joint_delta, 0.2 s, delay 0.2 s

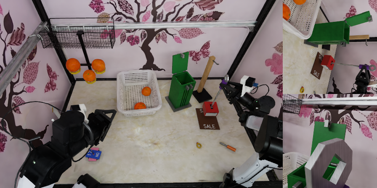R joints -26 98 46 79 -67 20, 410 -330 299, 72 67 18, 67 -74 9, 24. L joints -32 39 68 -54 0 -78, 180 187 368, 77 -49 -41, 23 -40 89, 59. Camera -139 77 873, 65 -1 -76, -2 -100 -1

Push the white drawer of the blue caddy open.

R500541479515518507476 L500500500500500500501
